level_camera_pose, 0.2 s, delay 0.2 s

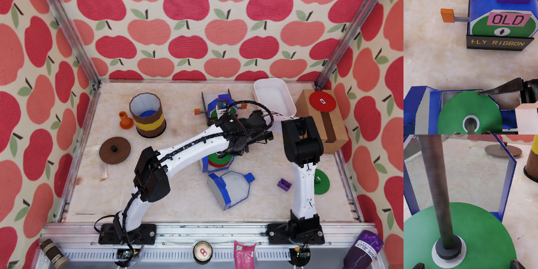R 108 899 481, -94 24 -25, -26 -1 97, 65. L 81 754 462, -14 76 63, 97 -1 22, 20. Camera 963, 1 86 51, 100 -1 0
R527725370406524475474499597065 L520689366486576563597499522020

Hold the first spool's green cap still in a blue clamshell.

R529730370409533475473499596066 L520692365483577562596500527000
